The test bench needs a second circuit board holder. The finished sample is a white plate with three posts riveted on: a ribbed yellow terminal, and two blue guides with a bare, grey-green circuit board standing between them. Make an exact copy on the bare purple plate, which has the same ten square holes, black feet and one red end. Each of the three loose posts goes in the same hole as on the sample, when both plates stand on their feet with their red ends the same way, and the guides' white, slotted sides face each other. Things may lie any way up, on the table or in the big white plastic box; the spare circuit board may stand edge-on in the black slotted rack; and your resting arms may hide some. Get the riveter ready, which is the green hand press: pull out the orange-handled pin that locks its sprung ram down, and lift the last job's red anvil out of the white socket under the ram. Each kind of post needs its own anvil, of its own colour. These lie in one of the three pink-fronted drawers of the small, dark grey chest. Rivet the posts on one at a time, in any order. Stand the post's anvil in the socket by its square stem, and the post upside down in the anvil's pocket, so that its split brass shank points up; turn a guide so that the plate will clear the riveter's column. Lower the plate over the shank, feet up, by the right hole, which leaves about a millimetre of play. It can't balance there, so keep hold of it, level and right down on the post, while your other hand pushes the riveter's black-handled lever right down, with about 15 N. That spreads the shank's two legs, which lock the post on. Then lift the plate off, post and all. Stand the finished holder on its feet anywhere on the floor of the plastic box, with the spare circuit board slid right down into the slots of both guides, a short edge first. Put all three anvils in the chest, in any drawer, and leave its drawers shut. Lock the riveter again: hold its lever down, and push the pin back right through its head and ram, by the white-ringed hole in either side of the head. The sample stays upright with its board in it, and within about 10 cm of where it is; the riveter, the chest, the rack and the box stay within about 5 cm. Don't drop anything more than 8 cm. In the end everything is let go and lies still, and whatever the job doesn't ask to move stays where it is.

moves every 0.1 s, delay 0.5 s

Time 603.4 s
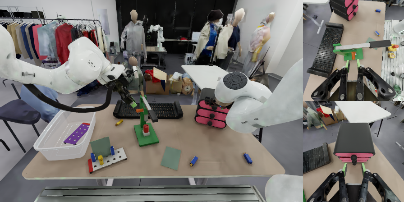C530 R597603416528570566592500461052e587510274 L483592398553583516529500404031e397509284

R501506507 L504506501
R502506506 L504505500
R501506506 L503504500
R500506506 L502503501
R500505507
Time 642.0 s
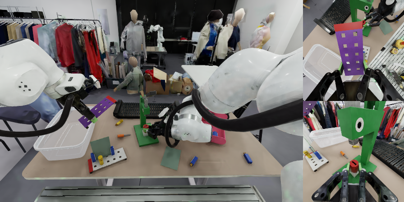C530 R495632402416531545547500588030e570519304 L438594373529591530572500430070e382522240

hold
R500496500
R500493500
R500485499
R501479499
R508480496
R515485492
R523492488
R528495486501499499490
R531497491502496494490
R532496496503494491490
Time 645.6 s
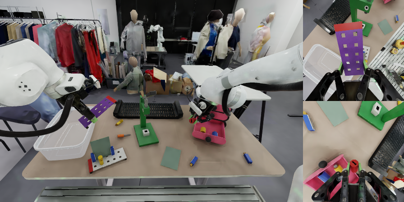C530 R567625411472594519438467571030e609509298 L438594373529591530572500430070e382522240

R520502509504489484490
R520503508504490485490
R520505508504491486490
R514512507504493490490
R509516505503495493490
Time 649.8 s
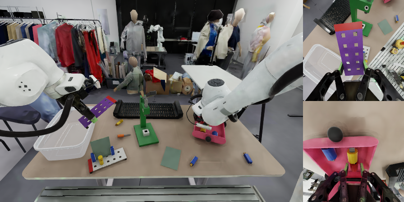C530 R586637417513595528408501540043e600511305 L438594373529591530572500430070e382522240

R495502490495500504500
R496501493496500503500
R497499494497499502500
R497501495496499503500
R495502495496500503500
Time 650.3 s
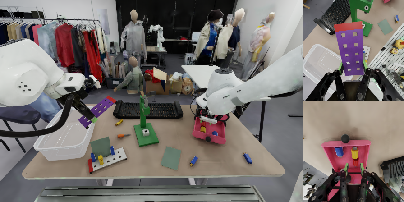C530 R585628410506598520408498540043e610509297 L438594373529591530572500430070e382522240

R495502496497500503500
R497501499
hold
hold
hold
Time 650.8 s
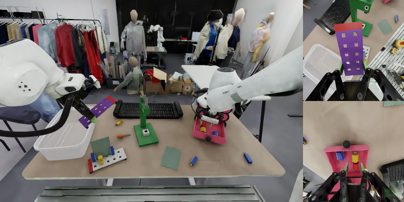C530 R584629406501599513408496540043e611509296 L438594373529591530572500430070e382522240

R500504502500500499500
R500507503500500498500
R501514505501500497500
R500517505501500497500
R501514504
R500510503501500499500
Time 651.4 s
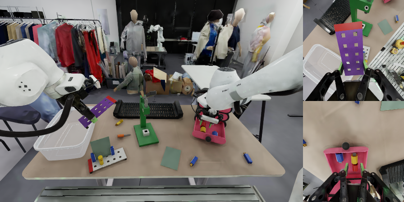C530 R583629405500599512408495540043e610509297 L438594373529591530572500430070e382522240

R501508503
R500510502
R500509502
R500507502
R500507502
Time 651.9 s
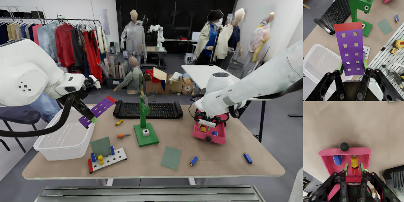C530 R583635407504599513408499539043e605510301 L438594373529591530572500430070e382522240

R500508501
R499506501
R500503501
hold
hold
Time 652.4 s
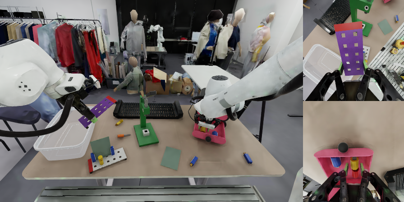C530 R584639408504599513408499539043e602510303 L438594373529591530572500430070e382522240

hold
hold
R500500500500501499460
R500500500500501499460
R500500500500500499460
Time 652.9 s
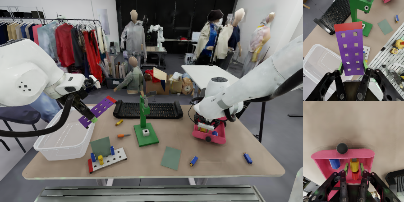C530 R584641408504599513408499539043e600511304 L438594373529591530572500430070e382522240

R500500500500500500469
R501500500500500500471
R500500500500500500471
R500500500500500500471
hold
hold
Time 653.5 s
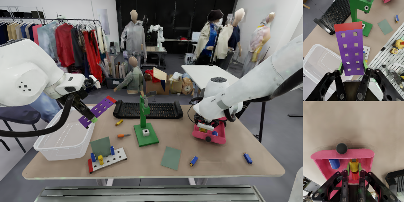C530 R584641408505599514408499540030e600511304 L438594373529591530572500430070e382522240

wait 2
R500494500
R500489500
R498477499
R497470498
R491469495499501500490
R486474493
R476483492500502500490
R472488491500503500490
R471493489500503500490
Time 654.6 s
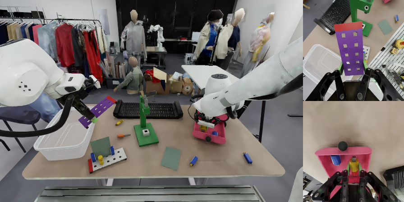C530 R583633408505599514408499540030e604510301 L438594373529591530572500430070e382522240

R471495489500503500490
R471499489500503500490
R471502489
R471508490500502500490
R472511491500503500490
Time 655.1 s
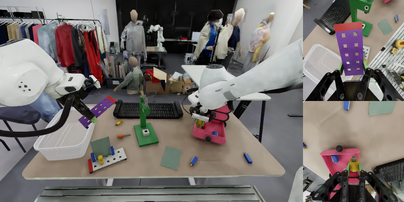C530 R571625404505599513410499543030e608509297 L438594373529591530572500430070e382522240

R474515492
R476517493500502500490
R487511497
R493512499
R496513499
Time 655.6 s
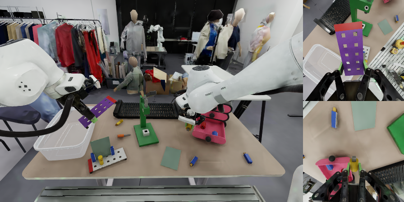C530 R555628398506599512412499547030e604509298 L438594373529591530572500430070e382522240

R495517498
R496516499
R498510501
R500508500
R500508500
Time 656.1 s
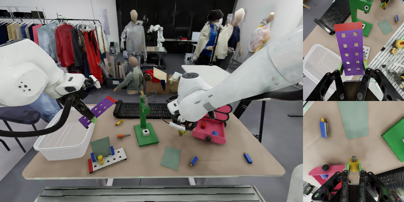C530 R548635396506599512413500549030e597510301 L438594373529591530572500430070e382522240

R500508500
R500505501
R500505501
R500505501
R500505501
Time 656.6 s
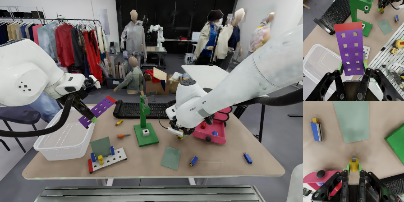C530 R547641395506599512413500549030e592511303 L438594373529591530572500430070e382522240

R500502501
hold
hold
hold
R500499500500500500516
